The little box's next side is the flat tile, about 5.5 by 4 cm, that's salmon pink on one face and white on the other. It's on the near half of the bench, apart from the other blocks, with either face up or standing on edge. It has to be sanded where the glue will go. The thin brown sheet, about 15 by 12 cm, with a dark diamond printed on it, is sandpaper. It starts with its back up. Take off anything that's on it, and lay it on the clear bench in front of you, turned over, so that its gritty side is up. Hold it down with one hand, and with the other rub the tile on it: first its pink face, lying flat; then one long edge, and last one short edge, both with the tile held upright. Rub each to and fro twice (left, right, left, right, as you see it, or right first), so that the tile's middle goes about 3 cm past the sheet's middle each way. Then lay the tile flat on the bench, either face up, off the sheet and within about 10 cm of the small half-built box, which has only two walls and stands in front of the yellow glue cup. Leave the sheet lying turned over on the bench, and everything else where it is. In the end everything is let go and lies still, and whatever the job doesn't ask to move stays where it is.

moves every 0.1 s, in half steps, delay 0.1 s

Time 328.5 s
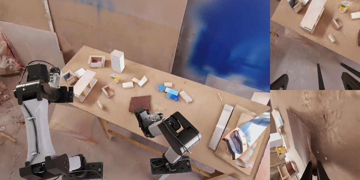C555 R507735369494567574507575434009 L412660350495586550600502507092

hold
R500502500500498500515
R500502500500498500515
R500502500500498500513
hold
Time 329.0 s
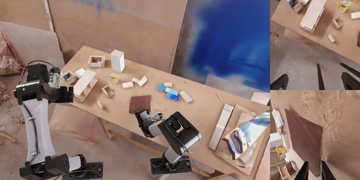C555 R507735369494566574507575434022 L412660350495586550600502507092

hold
hold
hold
hold
R502490484
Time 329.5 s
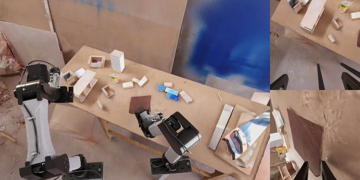C555 R507735369494566575507575434023 L412660350495586550600502507092

R502478467
R503466463495492493500
R503466463490484483500
R510476466482476470500
R506478471479468460500
